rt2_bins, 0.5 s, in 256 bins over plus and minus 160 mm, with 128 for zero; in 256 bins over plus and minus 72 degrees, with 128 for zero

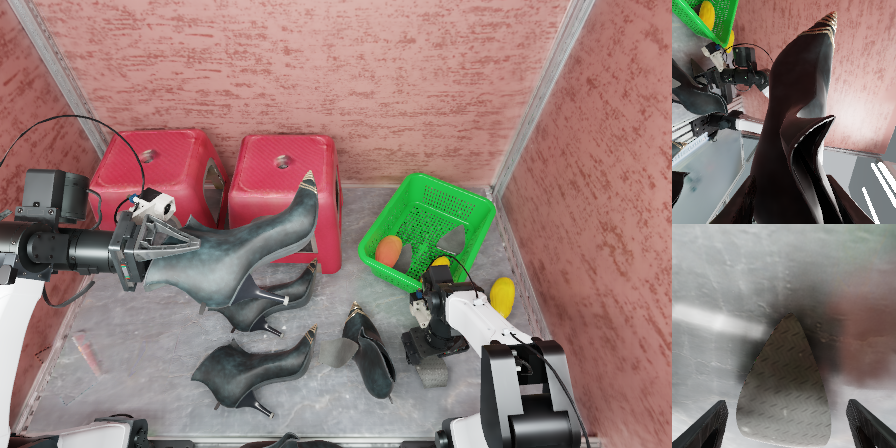R 204 -283 30, -3 3 -100, 26 -96 -4, 83. L 189 128 436, 7 -98 -19, 6 -18 98, 49. Camera -121 -69 891, 63 -1 -78, 0 -100 1

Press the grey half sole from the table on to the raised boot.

0 128 128 127 128 128 127 62 128 128 128 128 128 128 240
